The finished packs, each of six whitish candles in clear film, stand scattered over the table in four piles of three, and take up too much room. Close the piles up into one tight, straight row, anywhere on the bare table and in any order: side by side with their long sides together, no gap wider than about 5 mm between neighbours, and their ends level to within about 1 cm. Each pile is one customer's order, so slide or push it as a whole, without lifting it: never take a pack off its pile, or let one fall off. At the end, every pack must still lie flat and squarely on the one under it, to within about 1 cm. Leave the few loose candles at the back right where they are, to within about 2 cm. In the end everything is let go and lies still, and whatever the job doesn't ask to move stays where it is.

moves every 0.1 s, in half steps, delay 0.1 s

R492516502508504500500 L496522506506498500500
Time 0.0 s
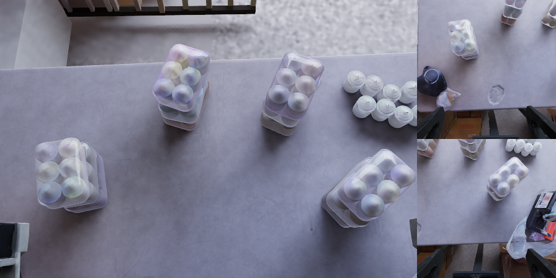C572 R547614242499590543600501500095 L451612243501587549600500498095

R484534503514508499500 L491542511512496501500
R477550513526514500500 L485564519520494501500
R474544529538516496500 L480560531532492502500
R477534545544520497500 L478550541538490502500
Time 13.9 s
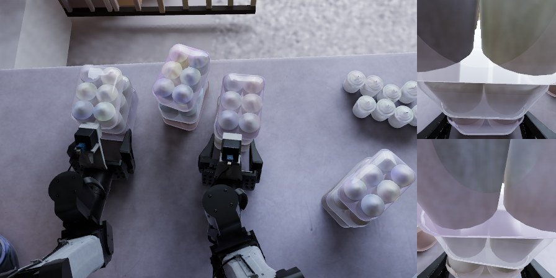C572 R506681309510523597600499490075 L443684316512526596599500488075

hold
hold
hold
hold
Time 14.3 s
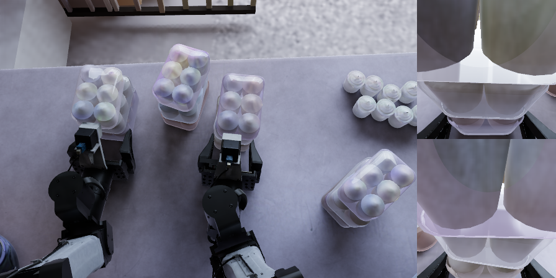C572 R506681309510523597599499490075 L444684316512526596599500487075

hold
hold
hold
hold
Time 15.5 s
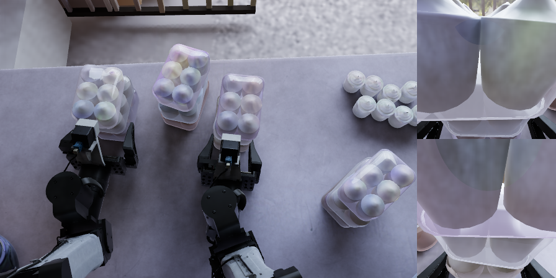C572 R506681309510523597599499490075 L444679316513520597599502487094

L478492441492494500500
L470470436498494500500
L472452438498496502500
L481446443496498500500
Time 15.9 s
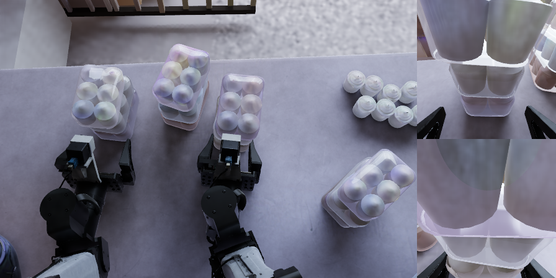C572 R506681309510523597599499490075 L440677306509523597600500490094

L494432462496502500466
L498428474492502500466
L500434496492502500460
L502446508490502499471
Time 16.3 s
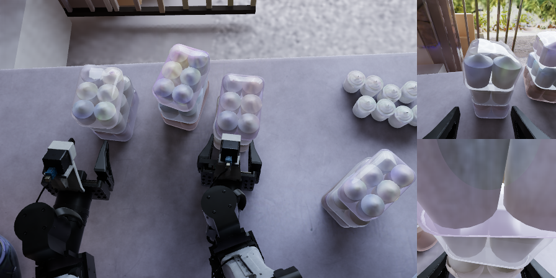C572 R506681309510523597599499490075 L440659302509518598600502490050

L505490520486500499482
L508518527484500499500
L507536522482500499500
L507538522484500499500
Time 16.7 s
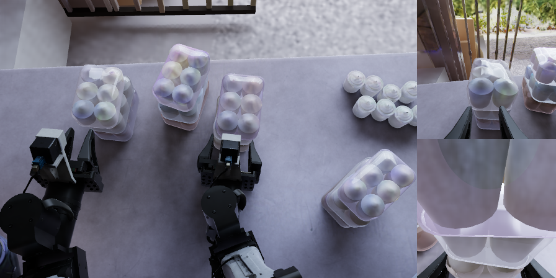C572 R506681309510523597599499489075 L440654305510519598599501490032

L503540522486498499500
L503542522486498499500
L505540520486500499500
L509536521488502499500
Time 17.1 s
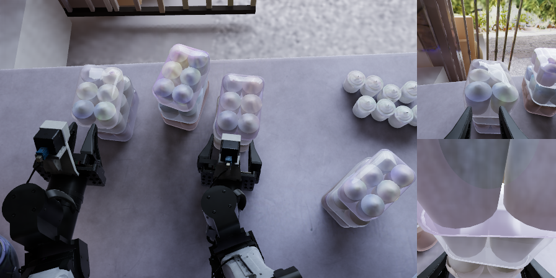C572 R506681309510523597599499489075 L440654308510521597599501490032

L511534521490504499500
L509536517490504499500
L505538512488502499500
L504536508488502499500
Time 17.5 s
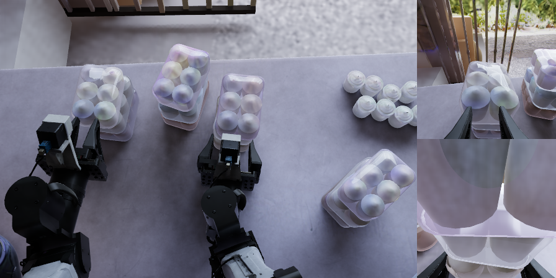C572 R506681309510523597599499489075 L441654310511521597599501489032

L504536506488502499500
L504536506490502499500
L504536506490502499500
L504534504490502499500
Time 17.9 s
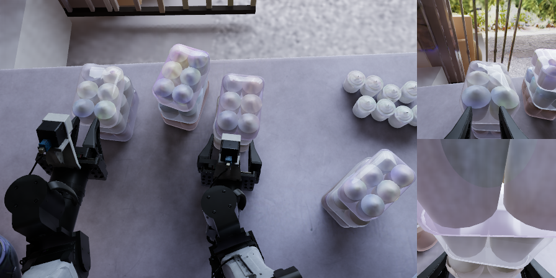C572 R506681309510523597599499489075 L441655310511522597599501489032

L504526502492502500500
L504508500
L502494502
L502492502
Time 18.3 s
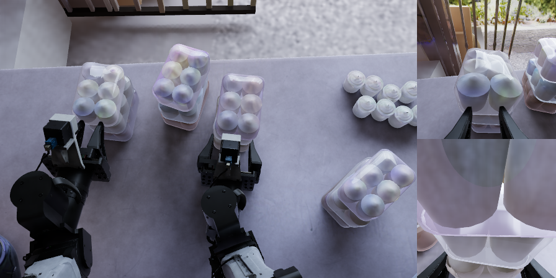C572 R506681309510523597599499489075 L441660310511526596599500488032

L500492502
L500492502
L500492502
L500492502
L500494500
L500494500
L500496500
L500496500
L500496500
L500496500
L500496500
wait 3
